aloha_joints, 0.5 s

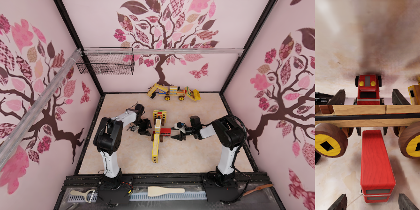R joints 18 112 39 30 -59 -39, 302 -56 44, 9 93 -35, 100 -9 0, 61. L joints -18 110 71 -44 31 -104, 319 110 46, -6 -51 -86, 99 -12 0, 56. Camera -123 63 887, 63 -1 -77, -2 -100 0
[-0.308, 1.915, 1.231, -0.760, 0.535, -1.806, 0.60, 0.315, 1.961, 0.685, 0.523, -1.037, -0.684, 0.66]

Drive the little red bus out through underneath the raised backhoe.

[-0.308, 1.915, 1.231, -0.760, 0.535, -1.806, 0.61, 0.366, 2.029, 0.712, 0.634, -0.993, -0.606, 0.67]
